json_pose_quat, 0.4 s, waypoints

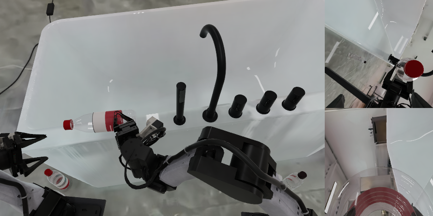R 272 187 675, 85 53 -8, -11 3 -99, 58. L 167 404 662, 60 -65 -46, 52 -12 85, 74. Camera -84 -4 1285, 56 8 -83, 9 -100 -4
{"right": {"position": [0.272, 0.187, 0.675], "rotation": [0.607, -0.627, 0.382, -0.304], "gripper": 0.058}, "left": {"position": [0.167, 0.404, 0.662], "rotation": [0.505, 0.741, 0.427, 0.113], "gripper": 0.074}}

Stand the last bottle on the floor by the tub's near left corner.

{"right": {"position": [0.263, 0.186, 0.649], "rotation": [0.602, -0.628, 0.401, -0.286], "gripper": 0.047}, "left": {"position": [0.181, 0.393, 0.688], "rotation": [0.533, 0.715, 0.435, 0.125], "gripper": 0.073}}
